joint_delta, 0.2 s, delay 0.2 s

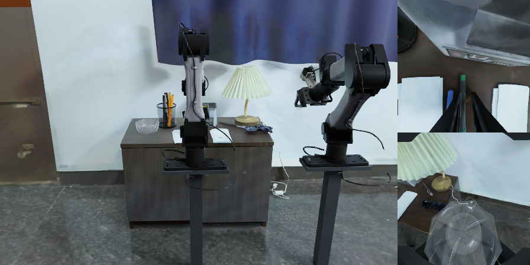R joints -7 49 25 -14 -17 -13, 285 -207 313, 78 21 -59, 26 -97 -1, 60. L joints -2 96 42 -8 3 -12, 353 210 189, 47 -7 -88, 11 -98 14, 23. Camera -1026 257 691, 94 -4 -35, -4 -100 -1

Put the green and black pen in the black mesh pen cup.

R500500500500500500489 L496493499495494498478
